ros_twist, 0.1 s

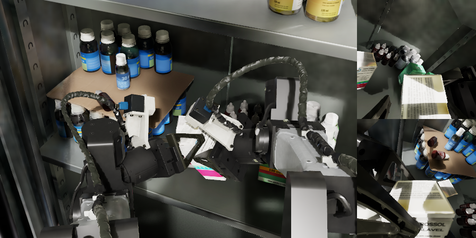R 298 104 172, 24 82 -52, 94 -7 33, 49. L 287 135 184, 89 -45 -7, -31 -72 62, 70. Camera -271 -94 709, 72 32 -62, 40 -92 0

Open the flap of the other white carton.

right_twist: {linear: {x: -0.014, y: 0.002, z: -0.002}, angular: {x: -0.03, y: 0.01, z: 0.06}}
right_gripper: {position: 0.043}
left_twist: {linear: {x: -0.012, y: 0.050, z: 0.038}, angular: {x: -0.01, y: 0.06, z: -0.06}}
left_gripper: {position: 0.069}
